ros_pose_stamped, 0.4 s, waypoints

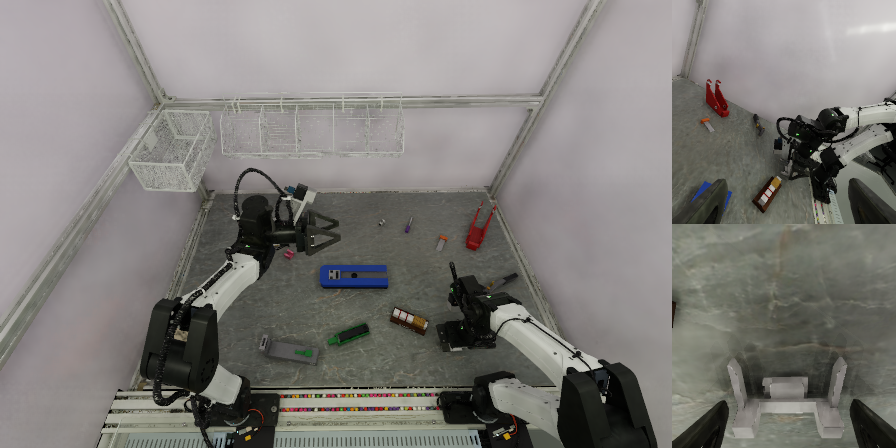R 148 -276 23, 0 0 -100, 5 -100 0, 89. L 326 59 310, 3 -100 0, -87 -3 50, 85. Camera -118 54 881, 63 0 -78, -1 -100 -1
right_pose: {position: {x: 0.1479, y: -0.2756, z: 0.0226}, orientation: {x: 1.000, y: 0.027, z: 0.002, w: 0.001}}
right_gripper: {position: 0.0893}
left_pose: {position: {x: 0.3260, y: 0.0590, z: 0.3103}, orientation: {x: 0.619, y: -0.344, z: 0.363, w: 0.605}}
left_gripper: {position: 0.0847}

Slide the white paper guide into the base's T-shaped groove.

right_pose: {position: {x: 0.1479, y: -0.2764, z: 0.0226}, orientation: {x: 1.000, y: 0.028, z: 0.002, w: 0.004}}
right_gripper: {position: 0.0309}
left_pose: {position: {x: 0.3260, y: 0.0590, z: 0.3101}, orientation: {x: 0.620, y: -0.344, z: 0.363, w: 0.605}}
left_gripper: {position: 0.0858}
